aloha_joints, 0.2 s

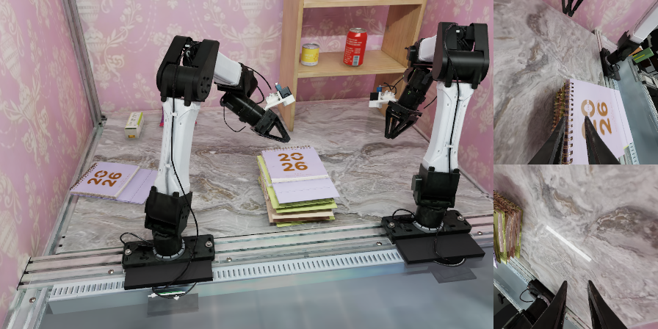R joints -16 107 81 -78 -19 -49, 293 -338 106, -10 37 -92, 48 -80 -37, 30. L joints -30 114 82 -48 55 40, 277 -10 127, -31 -76 -57, -88 0 48, 28. Camera -635 224 657, 83 -12 -55, -14 -99 0
[-0.520, 1.982, 1.436, -0.840, 0.967, 0.702, 0.30, -0.278, 1.860, 1.417, -1.356, -0.334, -0.857, 0.31]

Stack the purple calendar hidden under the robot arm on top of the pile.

[-0.519, 1.973, 1.444, -0.845, 0.968, 0.705, 0.30, -0.278, 1.860, 1.417, -1.356, -0.334, -0.857, 0.31]
